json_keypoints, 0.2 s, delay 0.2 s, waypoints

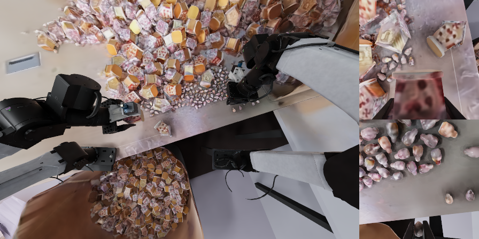R 235 -262 72, -16 11 -98, -1 -99 -11, 11. L 153 126 99, 16 -48 -86, -97 -21 -6, 57. Camera 69 -57 528, 19 0 -98, 3 -100 1
{"right": {"points": [254.6, -274.3, 189.5, 235.2, -246.1, 73.4, 235.0, -277.1, 70.1]}, "left": {"points": [133.0, 183.6, 202.3, 115.3, 117.6, 96.5, 190.0, 134.0, 101.5]}}

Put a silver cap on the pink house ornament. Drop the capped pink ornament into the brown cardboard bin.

{"right": {"points": [242.1, -250.9, 209.8, 212.8, -187.8, 111.6, 213.7, -205.3, 102.0]}, "left": {"points": [124.0, 153.0, 200.1, 104.9, 77.7, 102.6, 167.0, 63.2, 125.2]}}
